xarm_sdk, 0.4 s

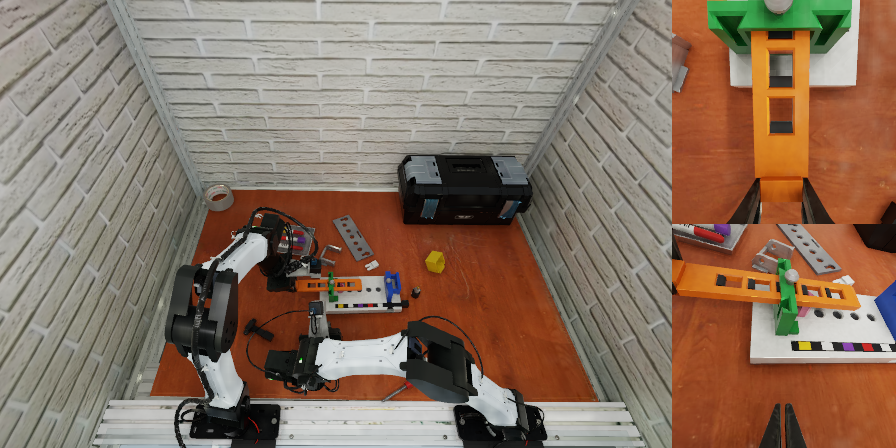R 208 97 59, 81 -15 -56, -3 -98 22, 3. L 325 196 64, 3 -33 -94, -100 -3 -2, 26. Camera -118 80 895, 62 0 -78, 0 -100 1
right.set_servo_cartesian([208.1, 96.7, 59.4, 158.8, -52.8, 15.2])
right.set_gripper_position(27)
left.set_servo_cartesian([325.3, 196.3, 63.9, -179.1, -19.4, -88.4])
left.set_gripper_position(235)

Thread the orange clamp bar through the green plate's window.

right.set_servo_cartesian([208.1, 96.5, 59.5, 158.7, -52.8, 15.3])
right.set_gripper_position(22)
left.set_servo_cartesian([326.7, 182.9, 62.9, -179.4, -19.6, -88.4])
left.set_gripper_position(220)
